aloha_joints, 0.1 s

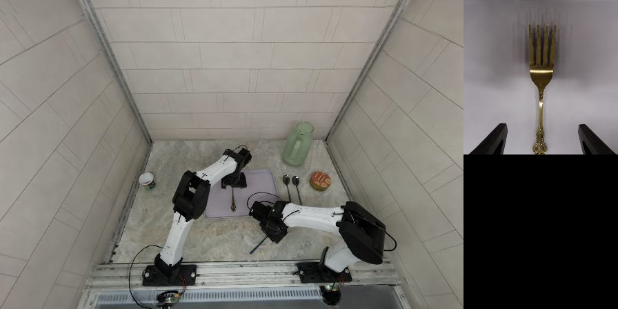R joints 55 91 49 -49 5 107, 148 -113 22, 6 -7 -100, 78 63 0, 24. L joints -35 129 108 -65 -4 -38, 369 48 53, 7 1 -100, 2 -100 0, 71. Camera -124 73 891, 65 -2 -76, -2 -100 1
[-0.619, 2.249, 1.882, -1.143, -0.061, -0.658, 0.77, 0.965, 1.590, 0.849, -0.851, 0.081, 1.870, 0.26]

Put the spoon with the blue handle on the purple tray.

[-0.540, 2.073, 1.766, -1.122, -0.128, -0.644, 1.00, 0.964, 1.617, 0.848, -0.833, 0.077, 1.869, 0.17]
